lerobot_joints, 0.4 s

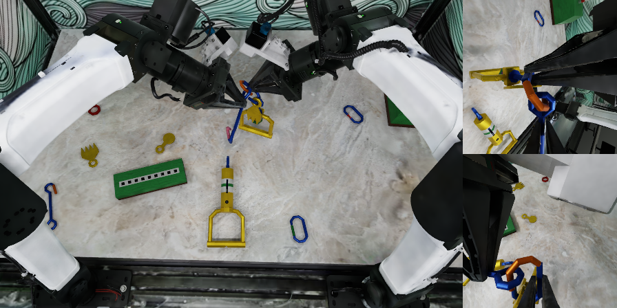R joints 19 108 97 -54 -45 -52, 378 -49 215, 5 77 -64, 99 -12 -7, 6. L joints -30 108 99 -52 43 -28, 327 -16 225, -4 -77 -64, -23 -61 75, 6. Camera -2 -18 698, 42 3 -91, 2 -100 -2
{"right_j1.pos": 19.2, "right_j2.pos": 107.7, "right_j3.pos": 97.1, "right_j4.pos": -54.2, "right_j5.pos": -45.0, "right_j6.pos": -52.0, "right_grip.pos": 6, "left_j1.pos": -30.2, "left_j2.pos": 107.7, "left_j3.pos": 98.6, "left_j4.pos": -52.1, "left_j5.pos": 42.5, "left_j6.pos": -27.7, "left_grip.pos": 6}

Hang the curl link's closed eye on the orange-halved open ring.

{"right_j1.pos": 19.1, "right_j2.pos": 108.0, "right_j3.pos": 97.1, "right_j4.pos": -54.2, "right_j5.pos": -45.0, "right_j6.pos": -52.2, "right_grip.pos": 0, "left_j1.pos": -29.0, "left_j2.pos": 107.7, "left_j3.pos": 99.6, "left_j4.pos": -52.7, "left_j5.pos": 42.8, "left_j6.pos": -26.5, "left_grip.pos": 0}
